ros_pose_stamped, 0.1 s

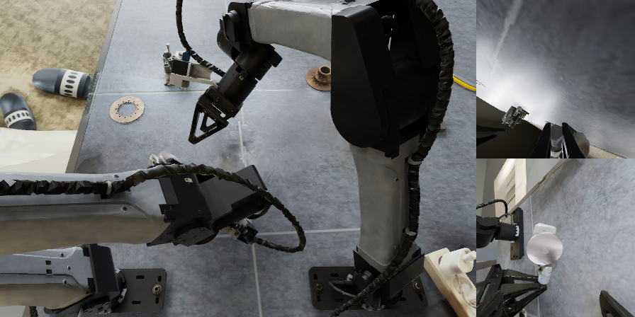R 269 70 116, -48 62 -63, 74 -11 -67, 93. L 177 68 53, 60 8 -79, -65 63 -43, 13. Camera -43 9 554, 50 -2 -87, -1 -100 1
right_pose: {position: {x: 0.2693, y: 0.0703, z: 0.1158}, orientation: {x: -0.744, y: -0.509, z: 0.025, w: 0.431}}
right_gripper: {position: 0.0932}
left_pose: {position: {x: 0.1767, y: 0.0684, z: 0.0528}, orientation: {x: -0.420, y: 0.849, z: -0.104, w: 0.304}}
left_gripper: {position: 0.0129}

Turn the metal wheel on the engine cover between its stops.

right_pose: {position: {x: 0.2568, y: 0.0796, z: 0.1135}, orientation: {x: -0.735, y: -0.504, z: 0.042, w: 0.452}}
left_pose: {position: {x: 0.1787, y: 0.0552, z: 0.0637}, orientation: {x: -0.394, y: 0.854, z: -0.138, w: 0.311}}
left_gripper: {position: 0.0000}
